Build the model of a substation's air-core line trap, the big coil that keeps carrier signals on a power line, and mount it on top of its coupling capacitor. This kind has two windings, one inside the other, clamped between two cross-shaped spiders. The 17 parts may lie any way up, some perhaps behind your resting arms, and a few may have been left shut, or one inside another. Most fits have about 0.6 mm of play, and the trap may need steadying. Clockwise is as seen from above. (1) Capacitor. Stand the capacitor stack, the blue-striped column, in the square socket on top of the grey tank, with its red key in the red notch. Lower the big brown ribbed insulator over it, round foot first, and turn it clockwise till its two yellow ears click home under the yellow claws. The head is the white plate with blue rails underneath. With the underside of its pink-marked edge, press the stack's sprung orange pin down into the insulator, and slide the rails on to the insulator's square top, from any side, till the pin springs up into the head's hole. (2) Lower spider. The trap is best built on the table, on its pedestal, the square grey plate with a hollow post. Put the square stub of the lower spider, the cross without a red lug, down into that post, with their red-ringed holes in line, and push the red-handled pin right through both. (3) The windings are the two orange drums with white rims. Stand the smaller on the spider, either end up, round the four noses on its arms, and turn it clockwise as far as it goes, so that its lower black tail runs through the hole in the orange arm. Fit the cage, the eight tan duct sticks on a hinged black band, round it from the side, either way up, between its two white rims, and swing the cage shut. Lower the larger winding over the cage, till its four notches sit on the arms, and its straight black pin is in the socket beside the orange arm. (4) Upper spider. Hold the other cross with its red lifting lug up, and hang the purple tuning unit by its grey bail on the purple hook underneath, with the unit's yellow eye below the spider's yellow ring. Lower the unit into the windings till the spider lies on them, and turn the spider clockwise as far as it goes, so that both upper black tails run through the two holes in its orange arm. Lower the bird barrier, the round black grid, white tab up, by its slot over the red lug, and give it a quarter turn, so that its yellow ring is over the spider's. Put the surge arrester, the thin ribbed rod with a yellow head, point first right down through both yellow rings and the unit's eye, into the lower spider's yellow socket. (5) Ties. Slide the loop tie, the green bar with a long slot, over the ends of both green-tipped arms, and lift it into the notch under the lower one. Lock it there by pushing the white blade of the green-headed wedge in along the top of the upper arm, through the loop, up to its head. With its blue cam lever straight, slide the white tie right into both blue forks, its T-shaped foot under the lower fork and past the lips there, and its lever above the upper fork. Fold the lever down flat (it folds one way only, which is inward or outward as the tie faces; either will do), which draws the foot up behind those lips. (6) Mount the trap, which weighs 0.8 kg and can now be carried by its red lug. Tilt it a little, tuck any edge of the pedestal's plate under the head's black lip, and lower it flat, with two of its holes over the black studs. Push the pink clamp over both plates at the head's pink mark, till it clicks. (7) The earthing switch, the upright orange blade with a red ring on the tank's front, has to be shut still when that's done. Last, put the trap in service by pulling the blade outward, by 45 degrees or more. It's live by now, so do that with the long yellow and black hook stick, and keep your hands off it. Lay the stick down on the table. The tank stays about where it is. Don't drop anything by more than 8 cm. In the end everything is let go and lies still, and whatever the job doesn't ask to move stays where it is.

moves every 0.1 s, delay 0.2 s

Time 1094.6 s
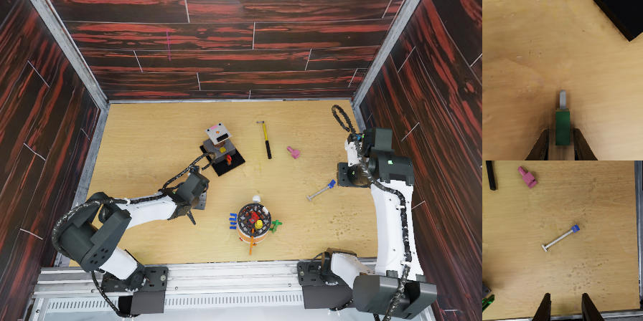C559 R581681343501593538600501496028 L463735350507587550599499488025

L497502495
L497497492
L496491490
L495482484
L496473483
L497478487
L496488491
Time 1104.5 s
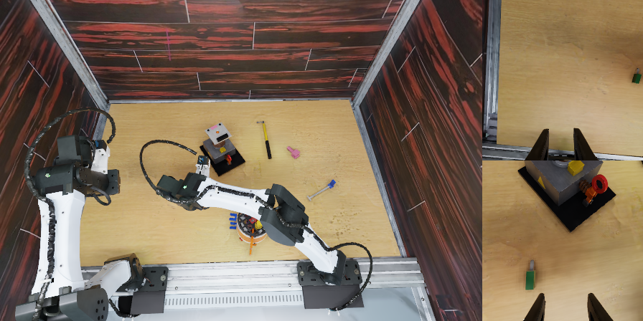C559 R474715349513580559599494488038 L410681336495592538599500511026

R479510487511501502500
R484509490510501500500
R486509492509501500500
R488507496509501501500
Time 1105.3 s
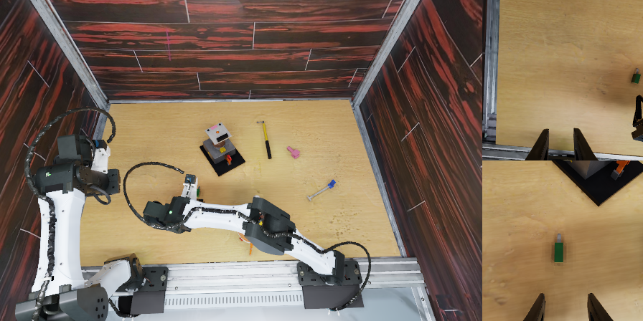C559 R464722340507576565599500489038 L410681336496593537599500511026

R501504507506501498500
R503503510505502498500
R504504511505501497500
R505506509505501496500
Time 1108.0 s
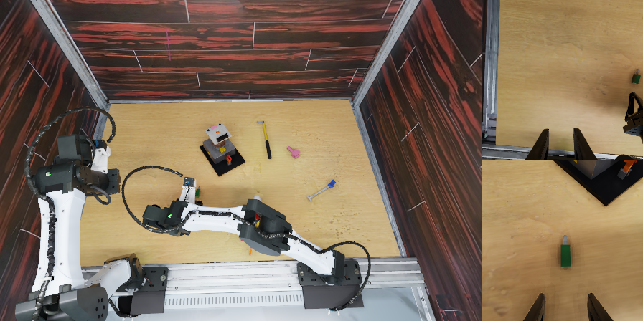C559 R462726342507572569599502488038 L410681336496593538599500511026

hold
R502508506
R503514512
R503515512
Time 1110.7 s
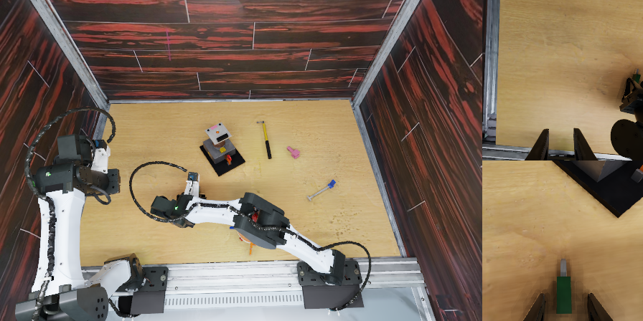C559 R464734351509570570599500488038 L410681336496593538599500511026

R499503499
R499503498
R499503498
R499503498
R500503499
R499503498
R499503499
R500503498
R500503499
R499503498
R500503498
R500503498
R500503498
R500503498
R500503498
R500503498
R500503498
R500503498
R500503498
R500503498
R500503498
R500503498
R500503498
R500503498
R500503498
R500503498
R500503498
R500503498
R500503498
R500503498
R500503498
R500503498
R500503498
R500503498498500500462
R500503498498500500462
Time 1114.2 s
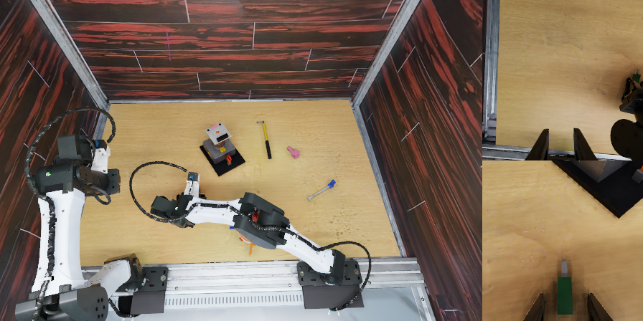C559 R464734351509570571599500488038 L410681336496593538599500511026

R502503498498500499484
R503503498498500499490
R503503498498500499490
R503503498498500499490
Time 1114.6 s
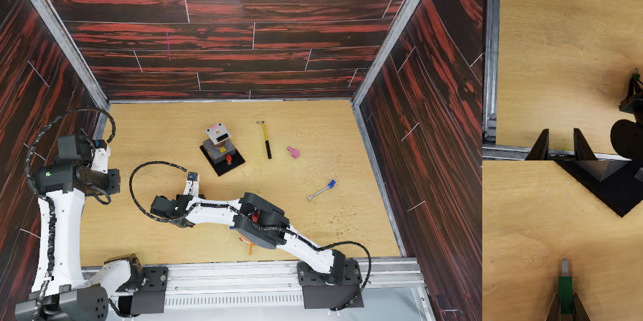C559 R463734352508570571599502488011 L410681336496593538599500511026

R503503498
R503503498
R503503498
R503503498
R503503498
R503503498
R503503498
R503503498
R502499499499500499490
R501495500500500500490
R500488501
R500482502
R502470502
R502458503500499500490
R513449511496497496490
R524440518492494494490
R532438522490492493490
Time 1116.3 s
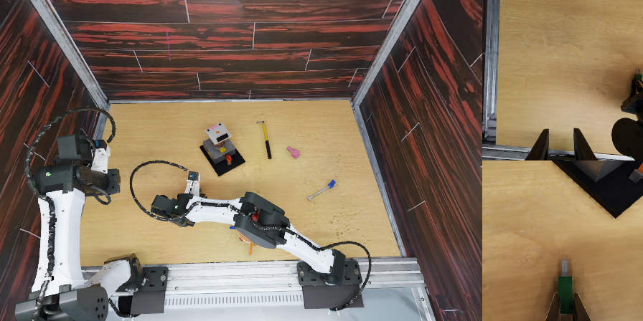C559 R465734351511572568599496488011 L410681336496593538599500511026

R535441522489490493490
R530453513490490494490
R531465506489488493490
R534470503487487492490
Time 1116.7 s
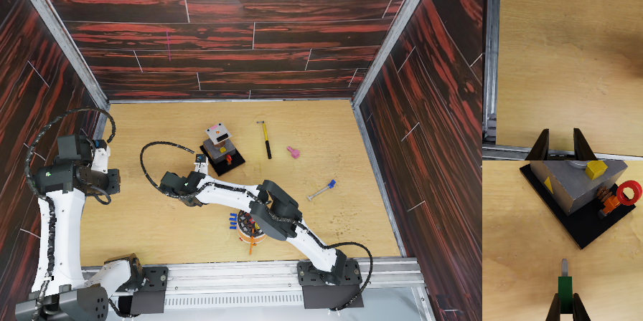C559 R476722359514579560599487493011 L410681336496593538599500511026

R530470502489487494490
R532465504489487496490
R534464503489486497490
R530466500490487498490
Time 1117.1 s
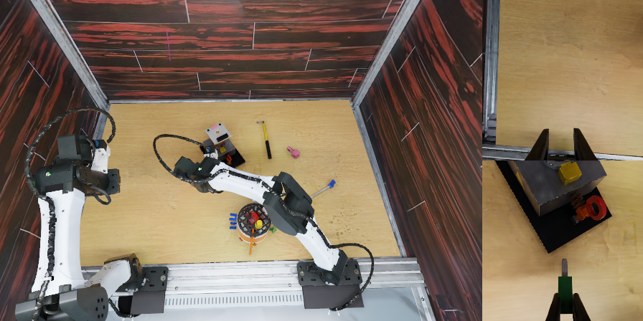C559 R487719362517585549597477505011 L410681336496593538599500511026

R532467498489486499490
R534468496488485499490
R530471494490486499490
R532470493490485501490
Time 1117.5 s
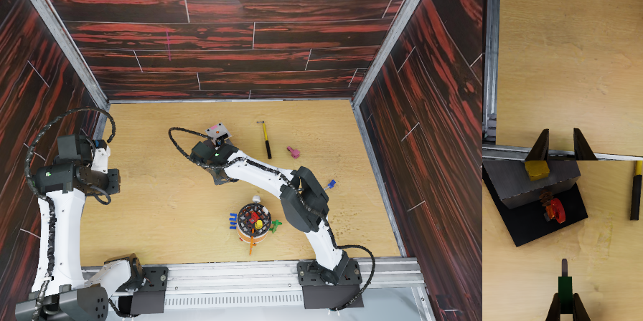C559 R498714363517591539595475519011 L410681336496593538599500511026

R533471490489483502490
R529473489490484502490
R531472488490484504490
R531473484490482505490
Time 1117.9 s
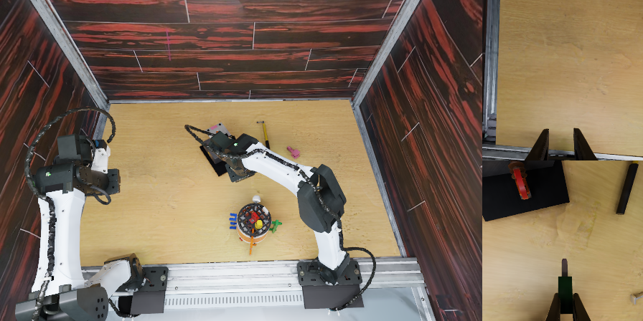C559 R510711362515595527592477533011 L410681336496593538599500511026

R527475484491484505490
R528474482491483507490
R528475479491481508490
R524478479492483508490
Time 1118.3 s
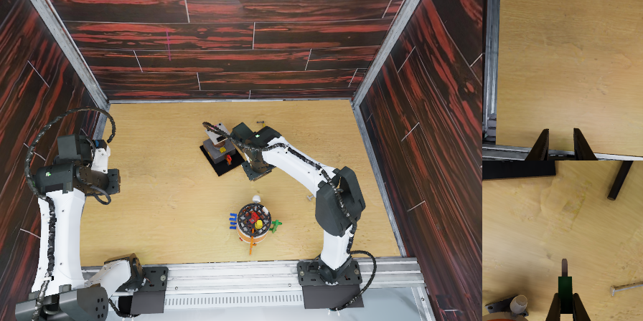C559 R522707359509598517587484546011 L410681336496593538599500511026

R524477476493481509490
R523477473494479512490
R518480476495482510490
R518478474496482512490
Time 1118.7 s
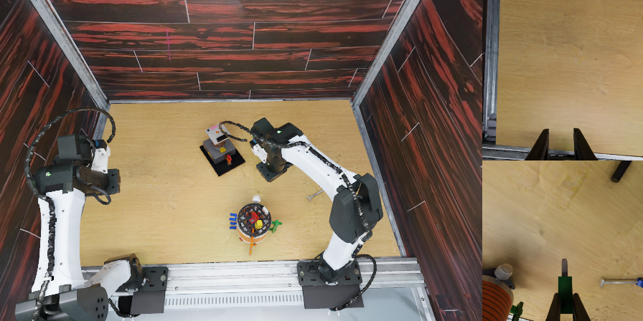C559 R532704354502600507581494559011 L410681336496593538599500511026

R517479470496479514490
R512483474497483512490
R513481472499482515490
R511482468500480517490
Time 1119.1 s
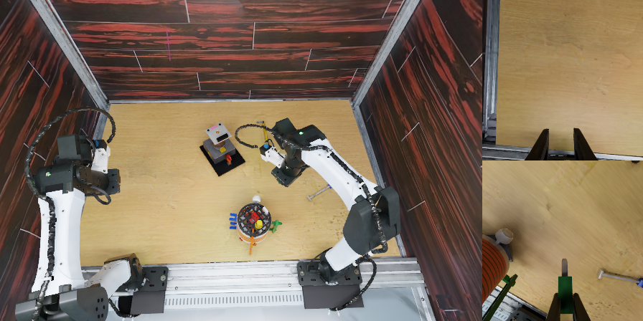C559 R540701347491600500572506569011 L410681336496593538599500511026

R511482462501478520490
R511480461503478522490
R504481461506477523490
R500483461507477524490
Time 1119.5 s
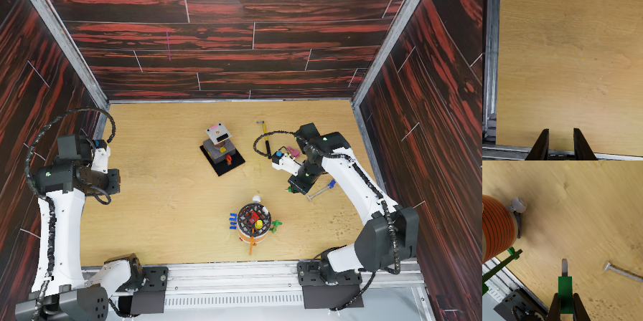C559 R547698339478597495560517578011 L410681336496593538599500511026

R496484462510477524490
R493484464512478524490
R490485466515480523490
R488485470516482522490
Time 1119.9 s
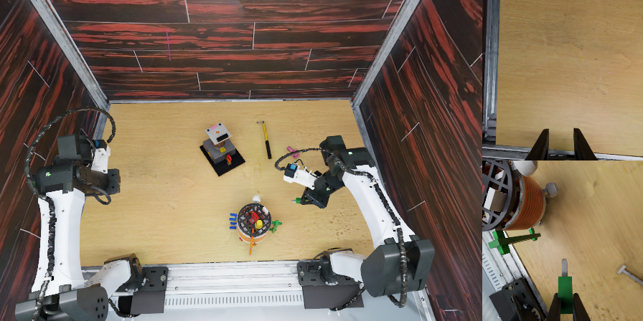C559 R551696328460592495542523588011 L410681336496593538599500511026

R488486478513485518490
R487487482513487516490
R487489484512489515490
R488490483512491514490
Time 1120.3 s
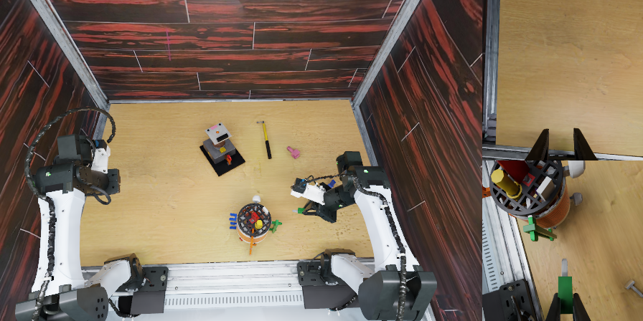C559 R551695321446584500526517595011 L410681336496593538599500511026

R490488487509493511490
R489489489509493511490
R489491489509494511490
R490492489508495511490
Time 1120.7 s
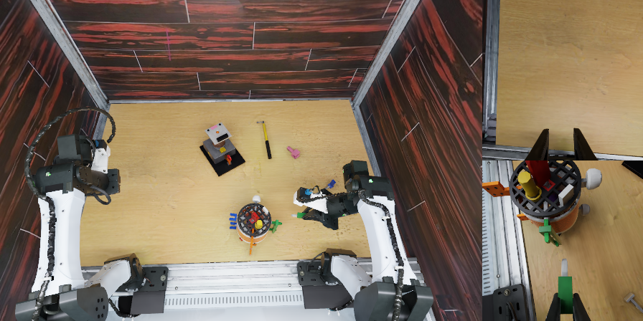C559 R550695317439579504518508598011 L410681336496593538599500511026

R490492490508496510490
R490492492508496509490
R491492493506497507490
R492491495504497506490
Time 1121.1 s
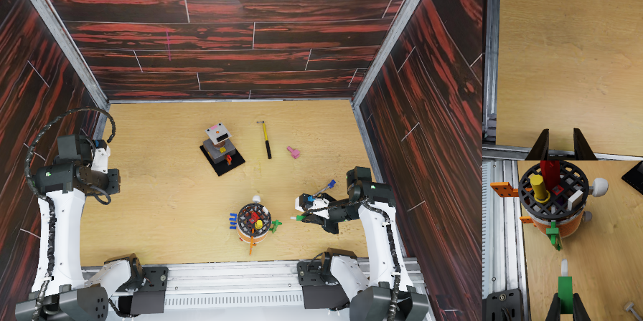C559 R549696315434575507514503599011 L410681336496593538599500511026

R493491497503498505490
R493491497502499505490
R494491497501500505490
R494491497501500504490
